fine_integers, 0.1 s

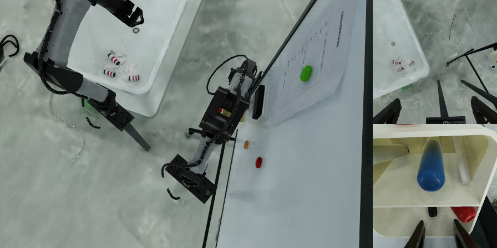R 393 -209 1005, 14 -33 -93, 89 45 -3, 39. L 277 273 1308, 47 0 -88, -2 -100 -1, 93. Camera -48 -246 1976, 21 18 -96, 64 -77 0
39257,-20931,100470,14814,24079,-3101,3945,27687,27318,130832,-30452,273,-7640,9320

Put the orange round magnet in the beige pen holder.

34660,-22032,107018,14339,23468,-3769,6024,27679,27314,130832,-30454,274,-7637,9320
